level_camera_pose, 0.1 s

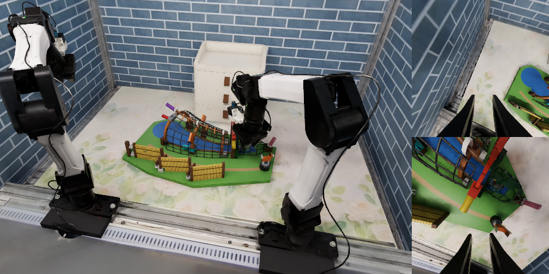R 138 582 703, 0 98 19, 87 -9 49, 29. L -444 416 832, -8 82 56, 99 -1 15, 31. Camera 704, 0 62 79, 100 0 0
R535646426500598519587491549029 L389604458492582556599499515031

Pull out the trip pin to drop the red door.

R529641428502592538599492513029
